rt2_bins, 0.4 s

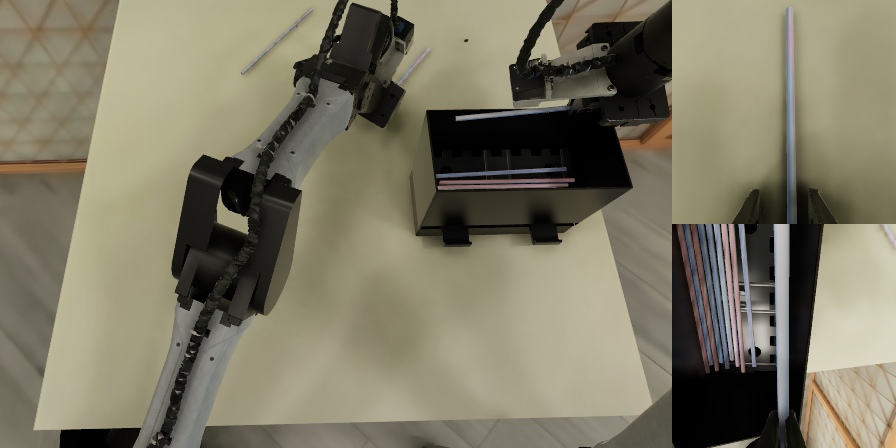R 419 -259 212, 25 3 -97, 97 3 25, 5. L 589 -70 14, 50 -40 -77, -62 -79 1, 30. Camera 101 44 654, 38 -4 -92, -5 -100 2

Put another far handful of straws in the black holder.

0 130 128 109 128 127 129 245 133 128 141 124 122 129 246
